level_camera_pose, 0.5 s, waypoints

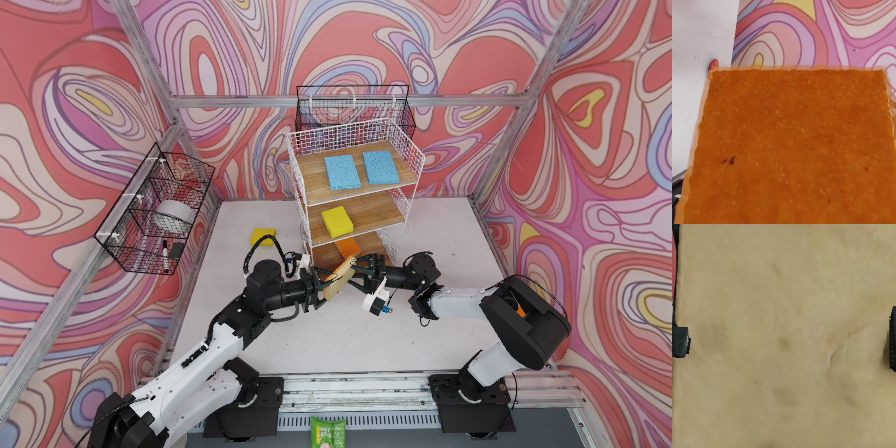R 29 644 371, -99 -10 8, 11 -98 17, 56. L -4 633 331, 92 21 33, 16 -97 18, 56. Camera 884, 0 77 64, 100 0 0
R507661343401490508511402517056 L499658333592521533516403518056

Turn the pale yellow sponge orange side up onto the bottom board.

R507660343401489508512402517022 L499657333592519535514402516016
